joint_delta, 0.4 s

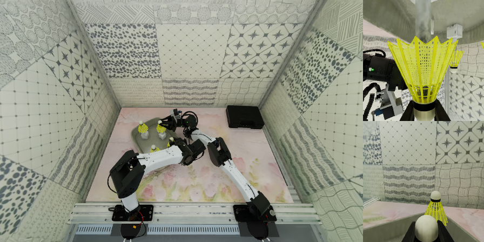R joints 35 170 142 60 -62 27, 457 188 167, -17 95 25, 98 18 1, 24. L joints -55 101 72 -47 -68 105, 329 114 168, 81 46 -38, -49 87 0, 23. Camera -108 56 863, 64 1 -77, 0 -100 -1

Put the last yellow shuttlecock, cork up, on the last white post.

R500500500500500500526 L500500500499500500527
